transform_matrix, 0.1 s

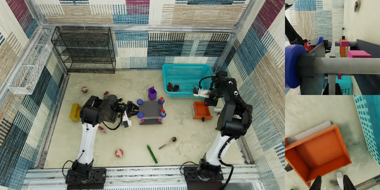R 388 -390 98, 16 6 -98, 89 -44 12, 31. L 340 15 82, -19 -98 0, 3 -1 -100, 6. Camera -168 33 982, 57 -3 -82, -2 -100 1
right matrix: 0.424 0.891 0.163 0.388 0.897 -0.438 0.059 -0.390 0.124 0.121 -0.985 0.098; gripper: 0.031
left matrix: -0.981 0.028 -0.193 0.340 0.193 -0.010 -0.981 0.015 -0.029 -1.000 0.004 0.082; gripper: 0.006

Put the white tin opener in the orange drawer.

right matrix: 0.269 0.961 0.068 0.383 0.960 -0.273 0.056 -0.422 0.072 0.050 -0.996 0.083; gripper: 0.030
left matrix: -0.981 0.030 -0.194 0.340 0.194 -0.010 -0.981 0.015 -0.031 -1.000 0.005 0.082; gripper: 0.000
